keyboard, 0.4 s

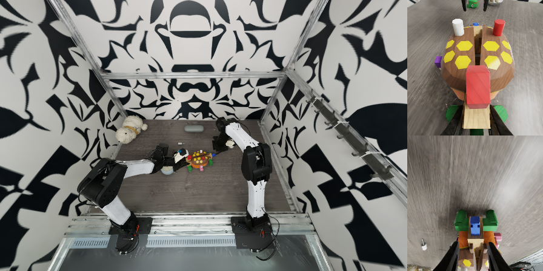R 82 700 436, -26 96 -6, 27 1 -96, 34. L -100 739 380, 82 52 24, 29 -1 -96, 26. Camera 801, 0 78 63, 100 -1 0

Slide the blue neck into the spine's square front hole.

L> d3 r1 s12 q14 x26
